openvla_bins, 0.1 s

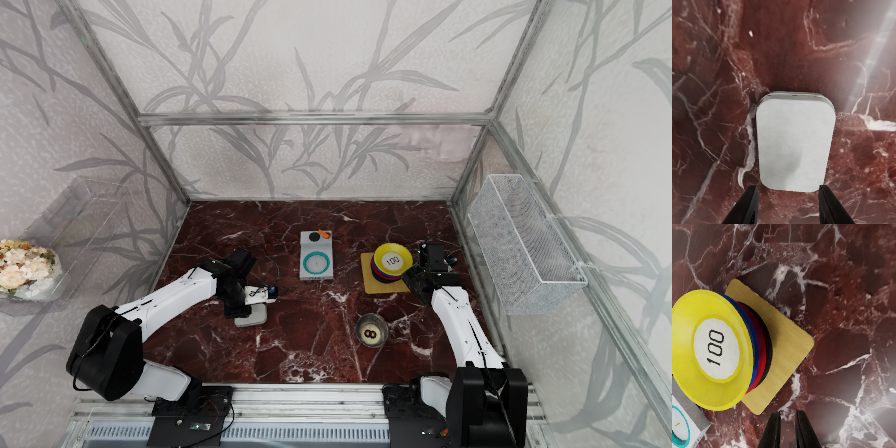R 235 176 862, 2 18 98, 57 80 -15, 12. L -280 257 871, 0 58 82, 21 80 -56, 39. Camera 905, -1 -63 -78

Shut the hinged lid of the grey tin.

128 128 128 128 128 128 32 128 129 128 128 128 128 108
